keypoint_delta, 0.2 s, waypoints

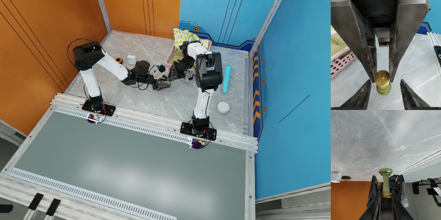R 24 761 711, -62 78 -11, 13 -4 -99, 21. L 11 790 705, 92 37 10, 11 -2 -99, 55. Camera 888, 0 84 54, 100 0 0

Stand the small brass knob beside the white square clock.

R500500500503499479497501520 L500499501502498507501497498
